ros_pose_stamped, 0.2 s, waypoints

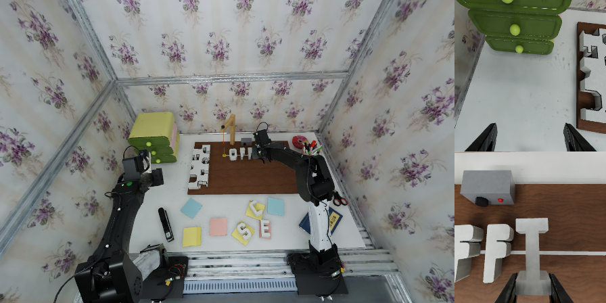R 526 -144 65, 60 -1 -80, -1 -100 0, 30. L 323 361 186, 70 10 -71, 14 -99 0, 68. Camera -124 35 866, 64 0 -77, -2 -100 -2
right_pose: {position: {x: 0.5260, y: -0.1443, z: 0.0652}, orientation: {x: 0.950, y: -0.004, z: 0.314, w: 0.001}}
right_gripper: {position: 0.0295}
left_pose: {position: {x: 0.3234, y: 0.3606, z: 0.1862}, orientation: {x: -0.922, y: -0.064, z: -0.381, w: 0.028}}
left_gripper: {position: 0.0676}

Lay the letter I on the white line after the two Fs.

right_pose: {position: {x: 0.5243, y: -0.1463, z: 0.0412}, orientation: {x: 0.954, y: -0.004, z: 0.300, w: 0.002}}
right_gripper: {position: 0.0232}
left_pose: {position: {x: 0.3232, y: 0.3606, z: 0.1860}, orientation: {x: -0.922, y: -0.064, z: -0.380, w: 0.028}}
left_gripper: {position: 0.0684}
